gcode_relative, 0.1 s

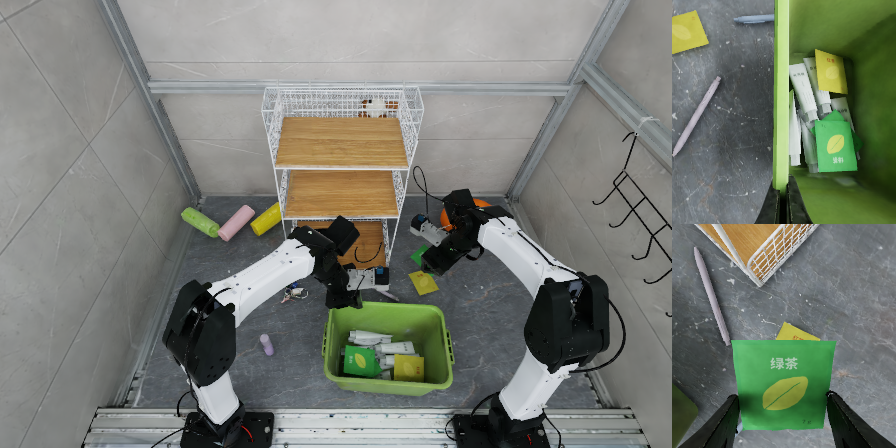R 374 -194 135, 21 23 -95, 70 -72 -2, 63. L 239 12 157, -12 -49 -86, -99 6 11, 3. Camera -129 59 883, 65 1 -76, 1 -100 0

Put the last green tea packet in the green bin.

T1 G91 G1 X-14.6 Y-0.7 Z8.1 A0.5 B-0.7 C2.2 S22.6
T2 G91 G1 X0.0 Y0.0 Z0.0 A0.0 B0.0 C0.0 S0.0
